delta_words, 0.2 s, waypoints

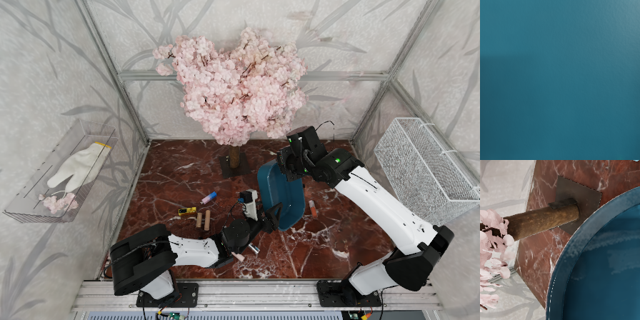R 130 569 461, -31 69 65, 27 72 -64, 4. L 107 674 356, 66 2 75, 62 -57 -54, 66. Camera 889, 0 77 63, 100 0 0

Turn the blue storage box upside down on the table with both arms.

R right 4 up 1 near 4 tipaway 2 tipleft 3 close 4 L up 2 away 1 tipaway 3 tipleft 2 close 40
